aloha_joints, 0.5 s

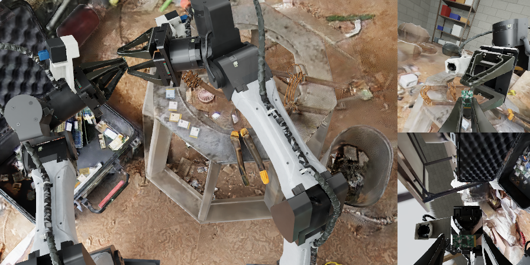R joints 29 109 117 -35 -58 79, 355 152 484, 0 97 -25, -23 -24 -94, 46. L joints 20 73 50 45 72 -39, 347 168 479, 60 -79 12, -78 -55 32, 12. Camera -45 7 1096, 39 2 -92, 4 -100 0
[0.354, 1.276, 0.880, 0.777, 1.250, -0.685, 0.13, 0.509, 1.903, 2.036, -0.613, -1.011, 1.381, 0.49]

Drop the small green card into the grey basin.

[0.354, 1.276, 0.880, 0.777, 1.250, -0.685, 0.09, 0.509, 1.910, 2.036, -0.613, -1.012, 1.381, 0.29]
